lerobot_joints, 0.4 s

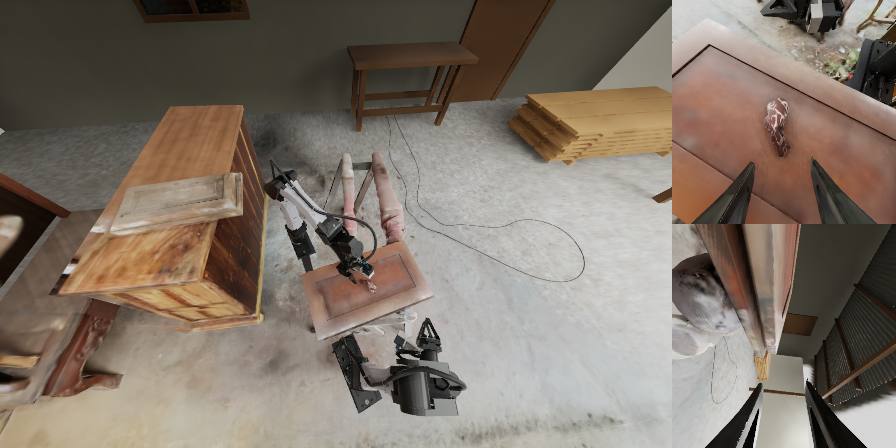R joints -29 107 18 72 -83 -113, 305 -287 838, 58 81 -3, -8 10 99, 41. L joints -64 81 53 -24 2 2, 158 -29 867, 24 -58 -78, -92 -40 1, 55. Camera -45 -250 1667, 23 51 -83, 91 -42 0
{"right_j1.pos": -28.9, "right_j2.pos": 107.5, "right_j3.pos": 18.3, "right_j4.pos": 71.9, "right_j5.pos": -82.8, "right_j6.pos": -113.4, "right_grip.pos": 44, "left_j1.pos": -64.4, "left_j2.pos": 81.0, "left_j3.pos": 52.9, "left_j4.pos": -23.6, "left_j5.pos": 2.0, "left_j6.pos": 1.7, "left_grip.pos": 60}

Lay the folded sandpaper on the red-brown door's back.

{"right_j1.pos": -28.9, "right_j2.pos": 107.5, "right_j3.pos": 18.3, "right_j4.pos": 71.9, "right_j5.pos": -82.8, "right_j6.pos": -113.4, "right_grip.pos": 45, "left_j1.pos": -64.1, "left_j2.pos": 77.0, "left_j3.pos": 56.8, "left_j4.pos": -27.6, "left_j5.pos": 2.1, "left_j6.pos": 1.8, "left_grip.pos": 61}
